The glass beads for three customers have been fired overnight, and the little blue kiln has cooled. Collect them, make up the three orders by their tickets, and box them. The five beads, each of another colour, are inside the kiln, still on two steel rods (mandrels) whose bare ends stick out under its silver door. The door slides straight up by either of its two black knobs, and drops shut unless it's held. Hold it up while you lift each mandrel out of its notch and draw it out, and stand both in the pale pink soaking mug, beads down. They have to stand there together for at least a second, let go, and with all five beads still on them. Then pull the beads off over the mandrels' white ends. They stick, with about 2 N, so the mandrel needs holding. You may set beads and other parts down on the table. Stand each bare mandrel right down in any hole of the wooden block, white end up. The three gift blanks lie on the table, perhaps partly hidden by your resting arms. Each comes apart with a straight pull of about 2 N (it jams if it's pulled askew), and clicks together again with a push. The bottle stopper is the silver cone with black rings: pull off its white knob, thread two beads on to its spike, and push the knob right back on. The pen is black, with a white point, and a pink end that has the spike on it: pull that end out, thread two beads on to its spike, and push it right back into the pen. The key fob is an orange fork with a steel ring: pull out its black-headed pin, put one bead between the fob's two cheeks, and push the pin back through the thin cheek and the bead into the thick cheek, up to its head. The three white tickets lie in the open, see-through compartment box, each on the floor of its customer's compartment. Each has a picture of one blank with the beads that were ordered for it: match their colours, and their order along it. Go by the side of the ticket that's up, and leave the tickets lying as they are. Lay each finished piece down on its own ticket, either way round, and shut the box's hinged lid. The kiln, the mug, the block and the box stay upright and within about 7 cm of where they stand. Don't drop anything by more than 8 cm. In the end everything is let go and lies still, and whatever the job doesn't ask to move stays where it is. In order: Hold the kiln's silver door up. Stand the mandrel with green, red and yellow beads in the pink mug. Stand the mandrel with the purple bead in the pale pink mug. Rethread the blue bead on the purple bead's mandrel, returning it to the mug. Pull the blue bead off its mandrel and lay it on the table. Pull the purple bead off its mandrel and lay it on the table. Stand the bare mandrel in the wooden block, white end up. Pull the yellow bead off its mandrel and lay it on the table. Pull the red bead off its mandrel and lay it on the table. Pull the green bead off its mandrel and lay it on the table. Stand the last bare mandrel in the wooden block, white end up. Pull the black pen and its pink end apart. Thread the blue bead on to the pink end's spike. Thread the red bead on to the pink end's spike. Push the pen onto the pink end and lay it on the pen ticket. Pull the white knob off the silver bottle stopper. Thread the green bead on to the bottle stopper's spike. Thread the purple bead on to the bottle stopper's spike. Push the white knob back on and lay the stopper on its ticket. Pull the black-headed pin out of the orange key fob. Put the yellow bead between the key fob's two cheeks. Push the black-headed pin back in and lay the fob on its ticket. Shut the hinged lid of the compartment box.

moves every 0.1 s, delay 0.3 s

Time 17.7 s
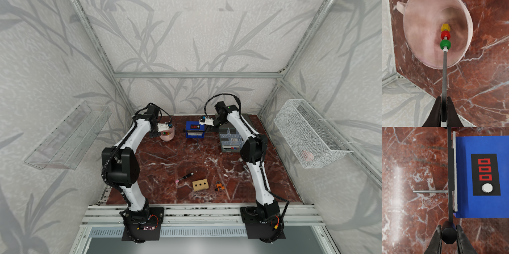C550 R532673380443582503505500600016 L446667373487591540528542414006

L499501500503500500495
L499503499
L499504498
L499504497
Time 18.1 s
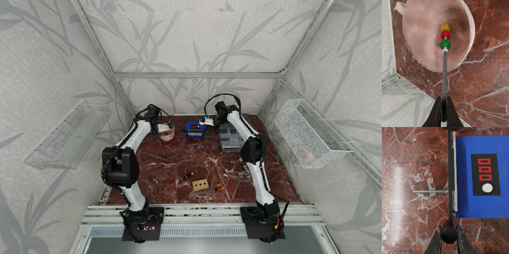C550 R532673380443582503505500600016 L446668374488590542528544415006

L499503496
L499503495
L499502495
L499502495
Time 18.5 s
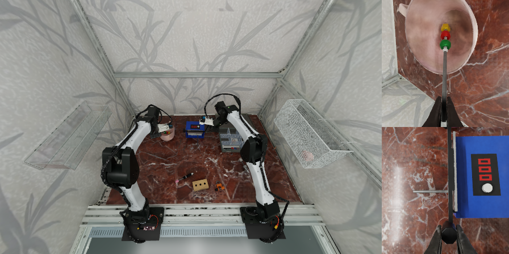C550 R532673380443582503505500600016 L446668375488589544528545415006

L499502495
L499502495
L499502495
L499502496
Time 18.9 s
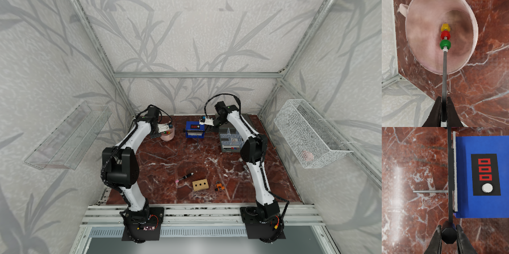C550 R532673380443582503505500600016 L446668375488589544528546416006

L499501496
L500501497
L500501497
L500501497
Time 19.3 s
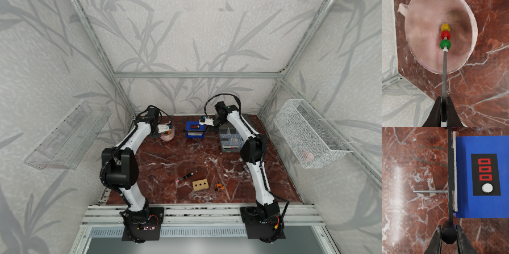C550 R532673380443582503505500600016 L446668375488589545528546416006

L499501497
L500501497
L500502498
L500502498
L500502499
hold
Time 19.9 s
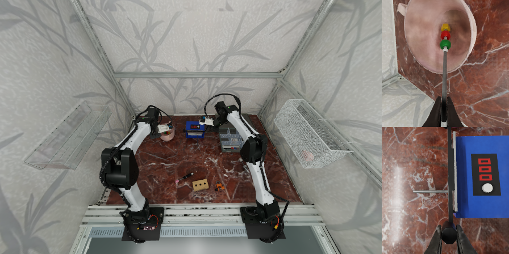C550 R532673380443582503505500600016 L446668374488589544528546416006

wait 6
L500501499500500500514
L500501499500500500512
L500500500500500500526
L500494506503500500516
L500493508504500500525
L500492508504500500517
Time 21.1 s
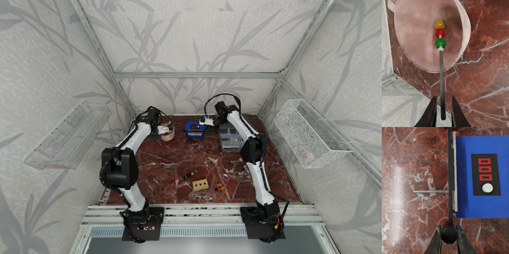C550 R532673380443582503505500600016 L446670372488591540528542414028

L501493508504500500509
L501493508504500500500
L500493507504500500500
L500494506503500500500
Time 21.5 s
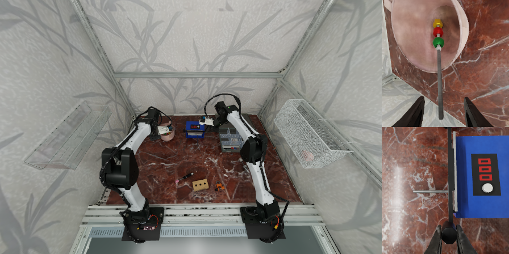C550 R532673380443582503505500600016 L446670372488590541528543414049

L500495504
L500496502
hold
hold
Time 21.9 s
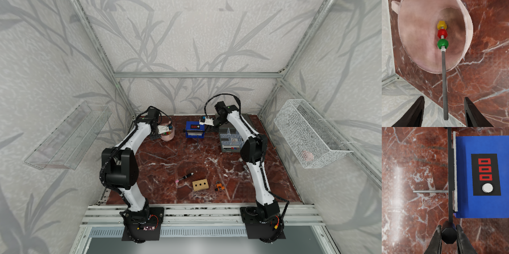C550 R532673380443582503505500600016 L446669374488589543528545415049

hold
L501488493
L503475487
L515473482502496496500
L526477478504493491500
L549500478508484481491
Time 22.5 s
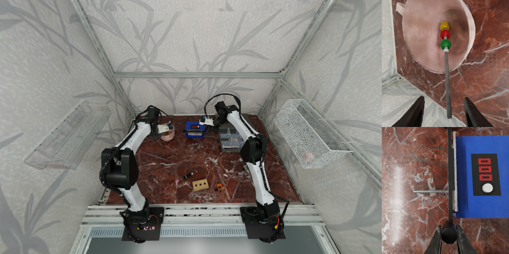C550 R532673380443582503505500600016 L446667373488589544528546416049

L564524478510477473491
L574540481513472466487
L577539490517468463491
L575530498521464461495
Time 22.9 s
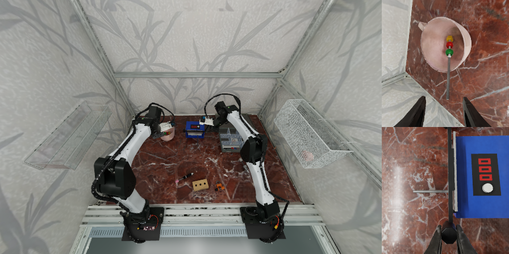C550 R532673380443582503505500600016 L463663365497585552543548424039

L575521503524462459500
L574518504525460458500
L572522503524460457500
L567529503522460459500
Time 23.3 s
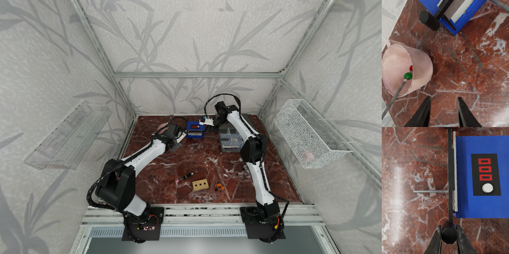C550 R532673380443582503505500600016 L489674359508575565575539446032

L562532501520461460500
L539527510517467468500
L521519519514474476500
L504510530511482484500
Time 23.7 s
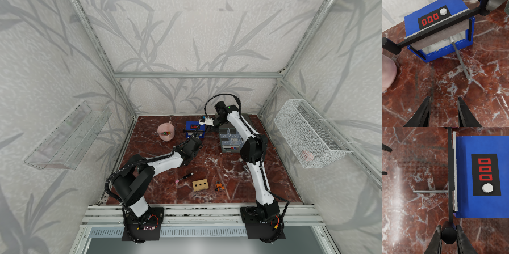C550 R532673380443582503505500600016 L512683357510561579595519473032

L497510533508487490500
L494517530505492495500
L493524527502494498500
L494521517501496500500
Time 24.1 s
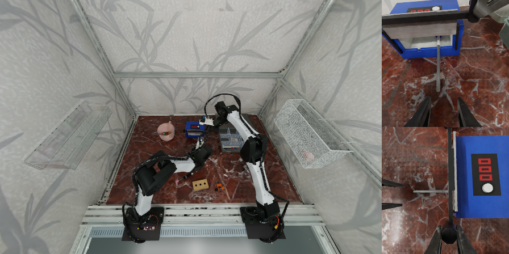C550 R532673380443582503505500600016 L520688362507550586600501492032

L495516510
L496511504
L496510503
L496511503
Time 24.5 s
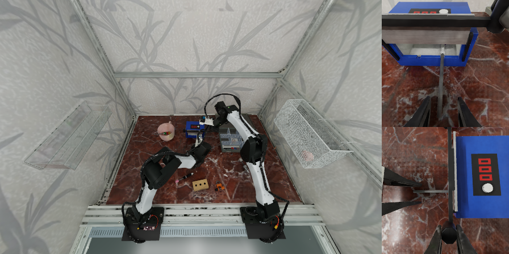C550 R532673380443582503505500600016 L519691367505549587600500495032

L495512502
L495511502
L495508501
L497504501
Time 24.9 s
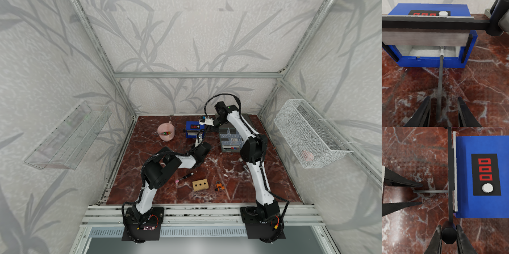C550 R532673380443582503505500600016 L519692368505549587600499495032

L498501500
hold
hold
L498501499
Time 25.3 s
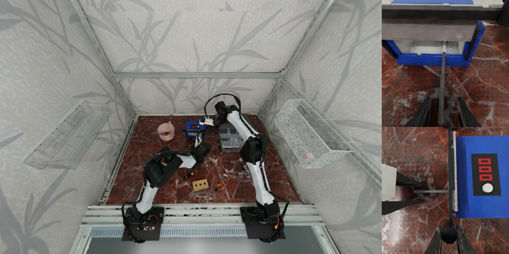C550 R532673380443582503505500600016 L518693368504549587600500496032

L499501499
hold
L499502499
hold
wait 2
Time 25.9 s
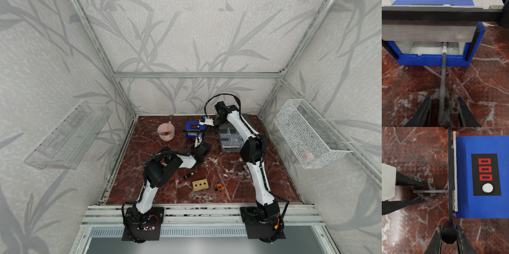C550 R532673380443582503505500600016 L518693368503549587600500496032

L499502499
L499503499
L499504499499501500500
L498504499499502500500
L498504499
L499504499
L501503498
L502502498
L501503498
L501502498
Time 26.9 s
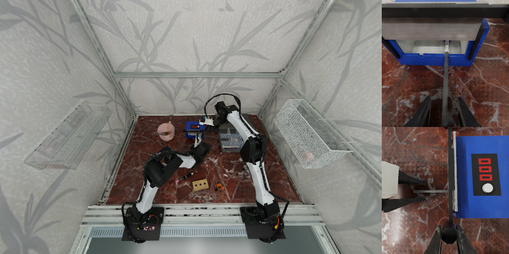C550 R532673380443582503505500600016 L517694368503549587600501496032

L501501499
hold
hold
hold
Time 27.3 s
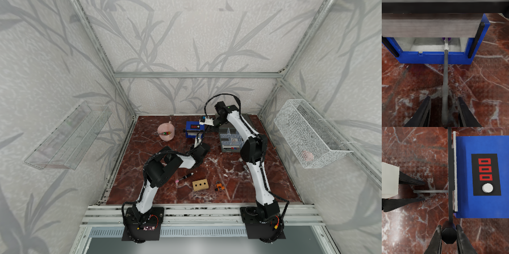C550 R532673380443582503505500600016 L517695368504550587600501495032

hold
hold
hold
hold
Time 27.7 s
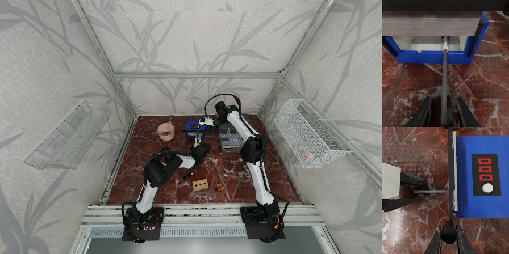C550 R532673380443582503505500600016 L518695368505550587600500494032

L500499500501500500468
L500499500501500500468
L500499500501500500488
L500498500500499500495
L500498500500499500495
L500498500500499500495
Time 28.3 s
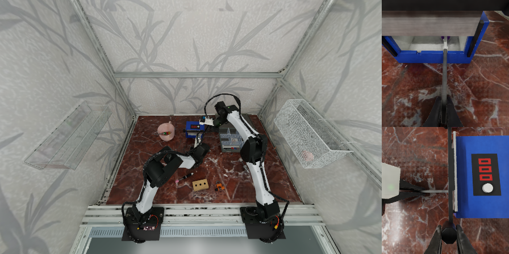C550 R532674380443582503505500600016 L518695368505550587600500494006

L501492501501499499495
L502485502502499498495
L502486502502500498495
L502486502502499498495
L502486502502499498495
L502486502502499498495
L501485501
L501483501502500499495
L501483500
L501483500501500500495
L501487500
L501489500
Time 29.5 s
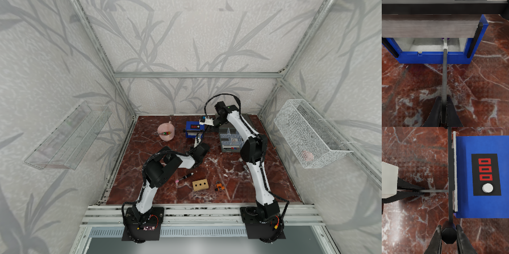C550 R532674380443582503505500600016 L517693368505549587600500494006

L502490501
L503489502
L503488502
L503488502503500498495
